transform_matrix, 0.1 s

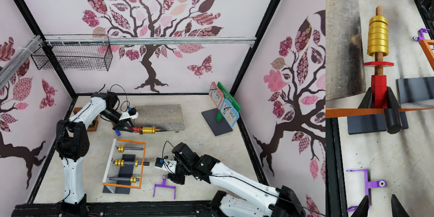R 141 -83 109, 14 56 -82, 98 -20 3, 34. L 370 101 133, -23 -70 -68, -97 13 20, 20. Camera -124 -51 889, 64 -2 -77, -2 -100 0
right matrix: 0.149 0.979 0.142 0.141 0.804 -0.203 0.559 -0.083 0.576 0.031 -0.817 0.109; gripper: 0.034
left matrix: 0.054 -0.971 -0.232 0.370 -0.706 0.127 -0.697 0.101 0.706 0.202 -0.679 0.133; gripper: 0.020

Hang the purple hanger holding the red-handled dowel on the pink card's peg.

right matrix: 0.143 0.986 0.083 0.119 0.868 -0.166 0.468 -0.103 0.476 0.005 -0.880 0.076
left gripper: 0.000
